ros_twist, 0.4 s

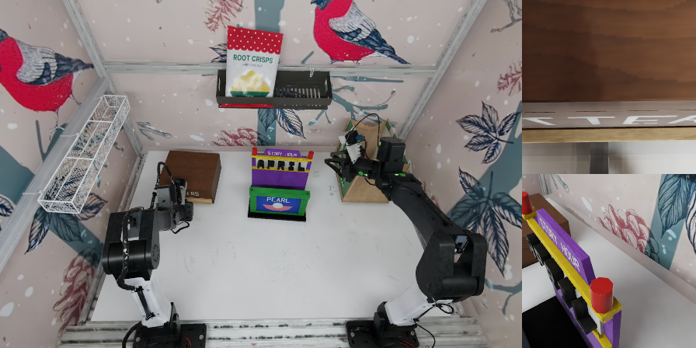R 459 -184 274, 62 72 -33, 76 -66 -1, 32. L 434 329 24, 64 -6 -76, -9 -100 0, 39. Camera -128 72 919, 63 -3 -78, -2 -100 2

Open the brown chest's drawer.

right_twist: {linear: {x: 0.000, y: 0.000, z: 0.000}, angular: {x: 0.00, y: 0.00, z: 0.00}}
right_gripper: {position: 0.032}
left_twist: {linear: {x: 0.003, y: 0.000, z: 0.002}, angular: {x: 0.00, y: 0.00, z: 0.00}}
left_gripper: {position: 0.040}
